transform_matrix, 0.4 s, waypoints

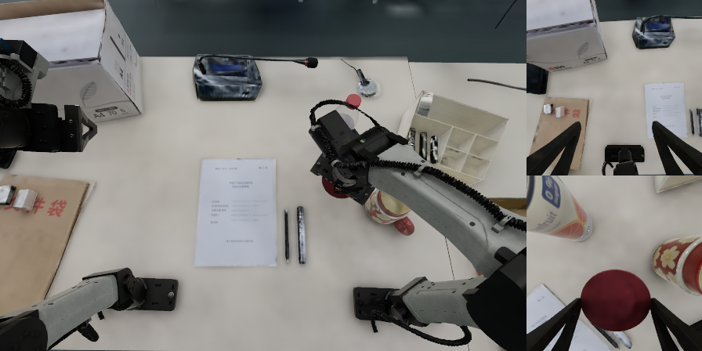R 278 -175 101, 19 -16 -97, -57 -82 2, 89. L 273 352 322, 48 1 -88, 0 -100 -1, 94. Camera 54 2 728, 34 2 -94, 4 -100 0
right matrix: 0.797 -0.573 0.190 0.278 -0.552 -0.819 -0.158 -0.175 0.246 0.021 -0.969 0.101; gripper: 0.089
left matrix: 0.877 -0.005 0.481 0.273 -0.009 -1.000 0.007 0.352 0.481 -0.010 -0.877 0.322; gripper: 0.094

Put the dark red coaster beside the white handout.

right matrix: 0.903 -0.359 0.237 0.300 -0.348 -0.933 -0.089 -0.095 0.253 -0.002 -0.967 0.081; gripper: 0.048
left matrix: 0.876 -0.005 0.481 0.273 -0.009 -1.000 0.006 0.352 0.481 -0.010 -0.876 0.323
